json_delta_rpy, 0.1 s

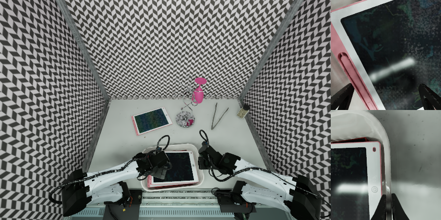R 167 -129 74, 33 25 -91, 8 -97 -23, 8. L 126 132 83, 22 -10 -97, -30 -95 3, 92. Camera -108 69 910, 63 1 -78, 0 -100 -1

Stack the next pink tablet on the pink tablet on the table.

{"right": {"grip": 0.00}, "left": {"position": {"x": 0.1, "y": -0.2, "z": 4.8}, "rotation": {"roll": -1.2, "pitch": -3.4, "yaw": 0.6}}}
